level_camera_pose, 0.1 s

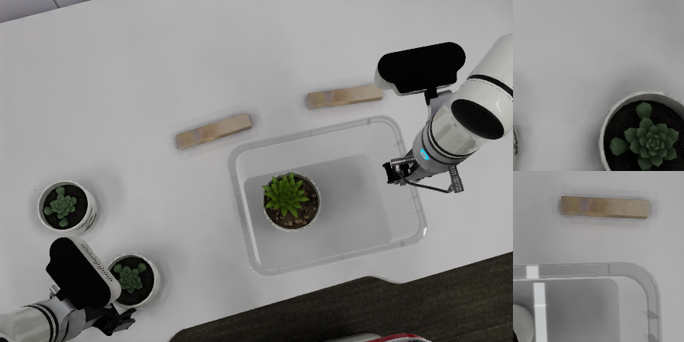R 210 847 198, 0 100 0, 98 0 22, 12. L -212 956 37, 23 95 21, 67 0 -74, 57. Camera 986, 0 97 24, 100 0 0
R552712299500600500598500522012 L447739259523595521567500426057

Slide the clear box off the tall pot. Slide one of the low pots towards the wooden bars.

R554712299500600500598500522000 L450739262523595521567500426056
